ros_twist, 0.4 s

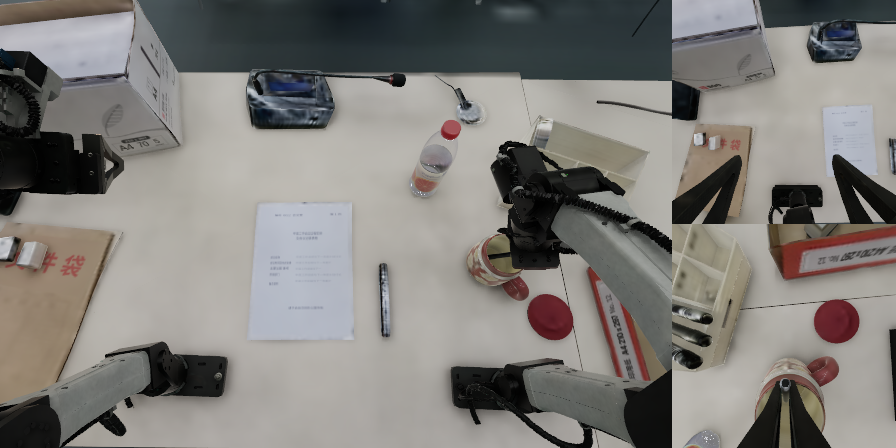R 239 -343 113, 0 -45 -90, -100 5 -2, 8. L 273 352 323, 48 1 -88, 0 -100 -1, 94. Camera 54 2 728, 34 2 -94, 4 -100 0

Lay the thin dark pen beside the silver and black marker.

right_twist: {linear: {x: -0.007, y: -0.088, z: 0.158}, angular: {x: 0.02, y: -0.01, z: -0.01}}
right_gripper: {position: 0.000}
left_twist: {linear: {x: 0.000, y: 0.000, z: 0.000}, angular: {x: 0.00, y: 0.00, z: 0.00}}
left_gripper: {position: 0.094}
